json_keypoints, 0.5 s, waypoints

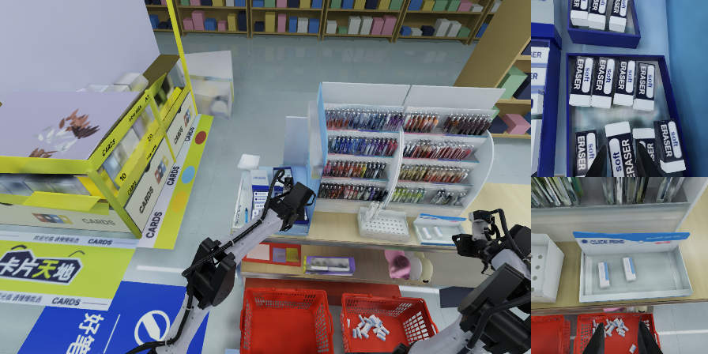R 353 -618 122, 73 -11 -68, -15 -99 0, 24. L 480 -53 123, 64 -13 -76, -6 -99 11, 21. Camera -62 42 892, 68 -1 -74, -1 -100 0
{"right": {"points": [265.5, -604.5, 202.9, 356.2, -595.7, 121.7, 349.6, -639.7, 121.7]}, "left": {"points": [402.9, -37.5, 213.6, 478.7, -73.1, 125.2, 481.2, -32.0, 120.5]}}

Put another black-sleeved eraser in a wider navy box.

{"right": {"points": [265.5, -604.5, 202.9, 356.2, -595.7, 121.7, 349.6, -639.6, 121.7]}, "left": {"points": [403.8, -36.7, 217.2, 482.4, -65.1, 129.6, 483.7, -34.3, 126.3]}}
